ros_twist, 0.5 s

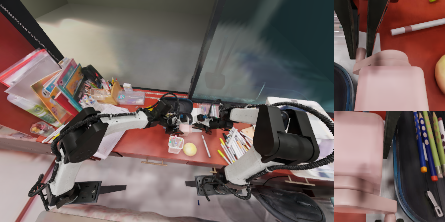R 294 -261 46, 18 79 -58, 98 -14 11, 13. L 274 -180 54, -14 -81 -57, -99 16 1, 49. Camera 17 -62 637, 55 -6 -83, -5 -100 4

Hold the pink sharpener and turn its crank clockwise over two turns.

right_twist: {linear: {x: -0.023, y: 0.004, z: -0.033}, angular: {x: 0.04, y: 0.13, z: 0.00}}
right_gripper: {position: 0.012}
left_twist: {linear: {x: 0.000, y: 0.000, z: 0.000}, angular: {x: 0.00, y: 0.00, z: 0.00}}
left_gripper: {position: 0.037}
